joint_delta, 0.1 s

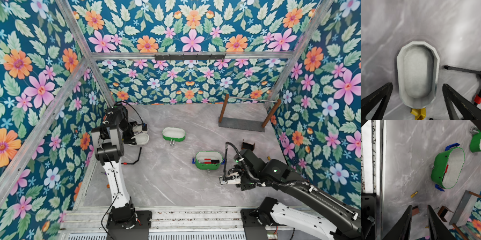R joints 43 51 45 -62 1 -58, 144 -175 141, 27 23 -93, 94 16 31, 30. L joints 12 131 107 -66 15 97, 438 346 41, 2 -26 -97, -100 -8 0, 93. Camera -114 71 888, 63 0 -78, -2 -100 -1

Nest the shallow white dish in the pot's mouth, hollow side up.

R500500500500500500501 L492505484519500490501
